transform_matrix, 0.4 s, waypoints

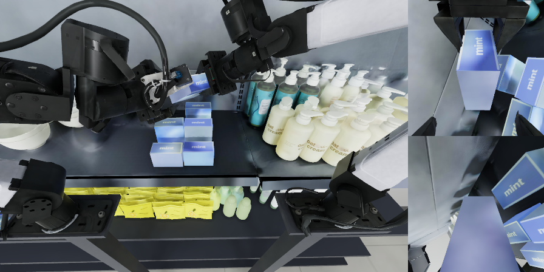R 280 0 203, 51 62 -60, -51 -34 -79, 40. L 212 81 216, 83 -46 -32, -49 -34 -80, 75. Camera -165 3 404, 75 -2 -66, -2 -100 1
right matrix: 0.689 -0.512 0.513 0.280 -0.710 -0.337 0.618 0.000 -0.144 -0.790 -0.596 0.203; gripper: 0.040
left matrix: -0.257 -0.494 0.830 0.212 -0.819 -0.344 -0.459 0.081 0.513 -0.798 -0.316 0.216; gripper: 0.075

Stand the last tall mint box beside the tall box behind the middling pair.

right matrix: 0.691 -0.513 0.509 0.280 -0.709 -0.342 0.617 0.000 -0.143 -0.787 -0.600 0.204; gripper: 0.035
left matrix: -0.249 -0.506 0.826 0.257 -0.829 -0.329 -0.452 0.060 0.501 -0.797 -0.338 0.195
